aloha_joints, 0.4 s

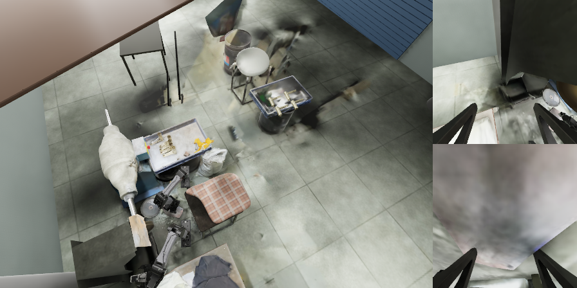R joints 47 187 71 32 -9 64, 146 -49 -396, -6 18 -98, -31 -94 -15, 92. L joints 65 90 94 -60 49 47, 269 528 303, 83 0 -56, 2 -100 3, 92. Camera -235 483 1960, -4 -48 -88, -100 8 0
[1.129, 1.576, 1.647, -1.052, 0.860, 0.821, 1.00, 0.817, 3.259, 1.234, 0.556, -0.166, 1.117, 1.00]

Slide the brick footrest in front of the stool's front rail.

[1.129, 1.576, 1.647, -1.052, 0.860, 0.821, 1.00, 0.852, 3.218, 1.275, 0.546, -0.145, 1.181, 1.00]
